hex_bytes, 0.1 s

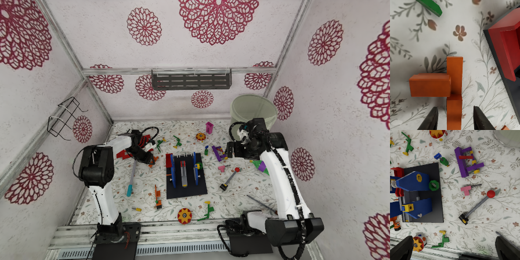R 196 611 383, -25 90 36, 97 25 4, 95. L -269 849 468, 41 91 -3, 83 -39 -41, 38. Camera 884, 0 76 65, 100 0 0

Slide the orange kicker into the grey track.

8008008008008008000008027FC8218008008009C0
